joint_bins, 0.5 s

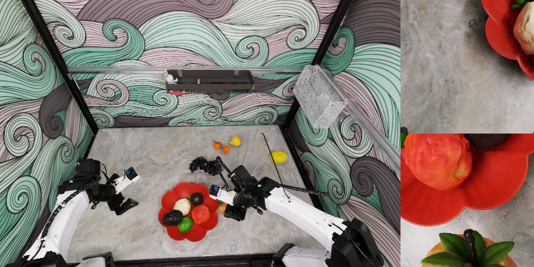R joints 34 73 48 -47 -12 -30, 195 -129 109, 14 33 -93, 92 -40 0, 52. L joints 9 67 48 -53 34 59, 247 247 152, 35 -50 -79, -83 -55 -1, 93. Camera -124 9 886, 68 -4 -73, -4 -100 2

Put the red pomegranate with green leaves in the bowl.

128 128 128 129 129 129 30 128 128 128 128 128 128 254
